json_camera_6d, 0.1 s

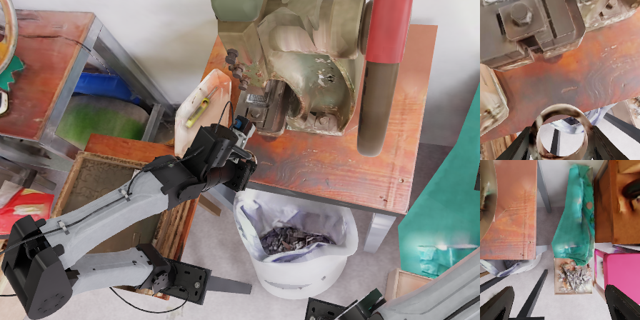R 387 9 498, 36 -11 93, 93 16 -34, 92. L 7 5 847, 47 -14 87, 82 44 -38, 57. Camera 870, -25 -35 -90
{"right": {"position": [0.387, 0.009, 0.498], "rotation": [0.114, -0.980, -0.164, 0.927, 0.164, -0.338], "gripper": 0.092}, "left": {"position": [0.007, 0.005, 0.847], "rotation": [0.326, -0.889, -0.321, 0.818, 0.436, -0.377], "gripper": 0.057}}

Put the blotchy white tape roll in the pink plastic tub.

{"right": {"position": [0.387, 0.009, 0.497], "rotation": [0.113, -0.980, -0.165, 0.927, 0.164, -0.339], "gripper": 0.092}, "left": {"position": [-0.033, 0.005, 0.859], "rotation": [0.261, -0.922, -0.287, 0.870, 0.353, -0.343], "gripper": 0.016}}
